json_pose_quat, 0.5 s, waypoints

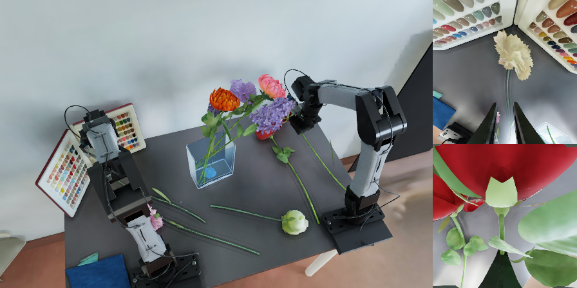R 351 -274 49, 10 2 -99, 24 -97 0, 0. L 329 398 108, 6 10 -99, 73 -68 -3, 27. Camera -248 223 1001, 55 -16 -82, -28 -96 0
{"right": {"position": [0.351, -0.274, 0.049], "rotation": [0.004, -0.992, -0.119, -0.052], "gripper": 0.000}, "left": {"position": [0.329, 0.398, 0.108], "rotation": [0.037, -0.916, -0.397, -0.046], "gripper": 0.027}}

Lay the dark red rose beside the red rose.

{"right": {"position": [0.345, -0.279, 0.034], "rotation": [0.000, -0.991, -0.124, -0.047], "gripper": 0.028}, "left": {"position": [0.329, 0.398, 0.109], "rotation": [0.038, -0.917, -0.395, -0.041], "gripper": 0.028}}
